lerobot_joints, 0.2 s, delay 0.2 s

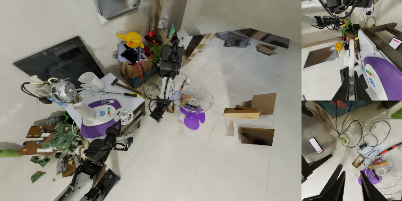R joints -65 94 61 -52 -10 -40, 153 -568 63, 19 -1 -98, -40 -91 -7, 34. L joints -70 69 17 36 -2 100, 125 -23 144, 36 -89 -28, 7 32 -95, 9. Camera -120 0 700, 29 -40 -87, -81 -58 0
{"right_j1.pos": -64.8, "right_j2.pos": 93.7, "right_j3.pos": 61.1, "right_j4.pos": -51.9, "right_j5.pos": -9.7, "right_j6.pos": -40.0, "right_grip.pos": 37, "left_j1.pos": -70.5, "left_j2.pos": 69.1, "left_j3.pos": 16.9, "left_j4.pos": 36.2, "left_j5.pos": -2.3, "left_j6.pos": 99.7, "left_grip.pos": 10}

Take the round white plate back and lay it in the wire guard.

{"right_j1.pos": -46.8, "right_j2.pos": 79.3, "right_j3.pos": 63.3, "right_j4.pos": -64.9, "right_j5.pos": -19.2, "right_j6.pos": -54.7, "right_grip.pos": 37, "left_j1.pos": -70.1, "left_j2.pos": 96.6, "left_j3.pos": 34.3, "left_j4.pos": 52.7, "left_j5.pos": -1.9, "left_j6.pos": 99.6, "left_grip.pos": 0}
